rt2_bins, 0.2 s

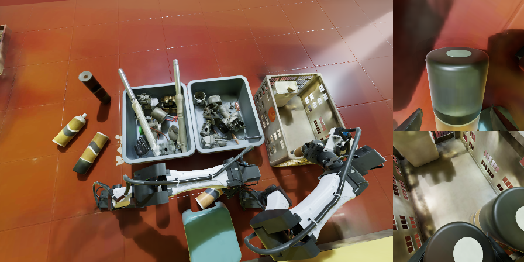R 193 -476 180, 65 -22 -72, -35 -94 -3, 57. L 64 -129 47, -5 -7 -100, -79 -61 8, 75. Camera 6 4 818, 37 -2 -93, 1 -100 2

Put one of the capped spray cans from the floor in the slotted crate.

0 128 128 123 128 127 128 211 128 127 118 128 128 128 48
